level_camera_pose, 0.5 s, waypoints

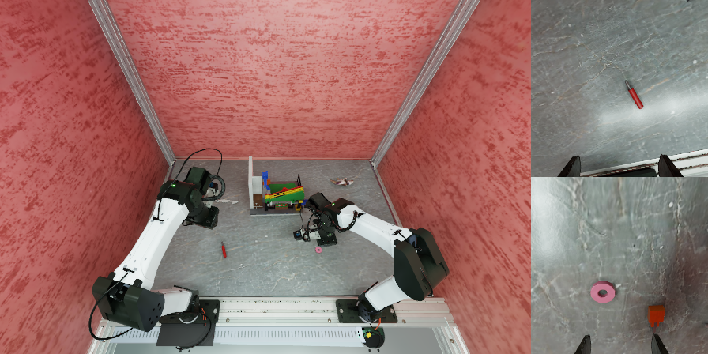R 227 816 363, 2 100 7, -13 -7 99, 44. L -194 675 363, 5 98 20, 97 1 -26, 54. Camera 892, 1 77 64, 100 -1 0
R557704341502600507487493599044 L452669341505598520597501474054

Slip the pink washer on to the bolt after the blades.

R559702337500600500491500600045 L452669341505598520597501474055
